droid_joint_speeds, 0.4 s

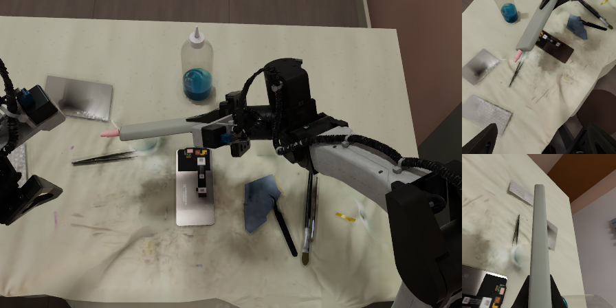R joints 27 107 65 9 -50 -69, 368 17 163, 15 92 -35, 76 13 64, 14. L joints -5 70 85 -83 23 43, 230 222 293, 32 -42 -85, -80 -60 0, 93. Camera -19 -2 863, 43 -6 -90, -1 -100 6

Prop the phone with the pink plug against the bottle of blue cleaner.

[-0.15, 0.28, 0.48, -0.58, -0.11, 0.33, 1.00, 0.00, -0.01, 0.00, 0.01, 0.00, 0.00, 0.00]
